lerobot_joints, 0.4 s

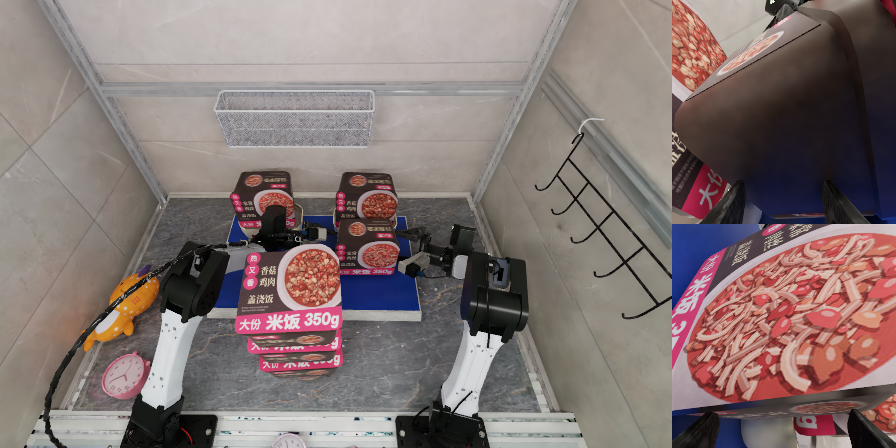R joints -13 118 63 14 -75 -110, 449 -242 108, 41 90 -17, 39 0 92, 83. L joints -24 137 89 30 61 42, 462 -59 109, 8 -99 -15, -91 -1 -42, 50. Camera -110 -73 875, 64 1 -77, 1 -100 0
{"right_j1.pos": -12.7, "right_j2.pos": 118.2, "right_j3.pos": 63.2, "right_j4.pos": 14.3, "right_j5.pos": -75.0, "right_j6.pos": -110.4, "right_grip.pos": 88, "left_j1.pos": -23.9, "left_j2.pos": 137.0, "left_j3.pos": 89.4, "left_j4.pos": 29.9, "left_j5.pos": 60.8, "left_j6.pos": 41.9, "left_grip.pos": 53}

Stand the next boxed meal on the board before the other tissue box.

{"right_j1.pos": -11.8, "right_j2.pos": 119.6, "right_j3.pos": 62.1, "right_j4.pos": 16.3, "right_j5.pos": -76.0, "right_j6.pos": -109.5, "right_grip.pos": 88, "left_j1.pos": -26.1, "left_j2.pos": 139.0, "left_j3.pos": 90.5, "left_j4.pos": 31.0, "left_j5.pos": 61.8, "left_j6.pos": 41.6, "left_grip.pos": 53}
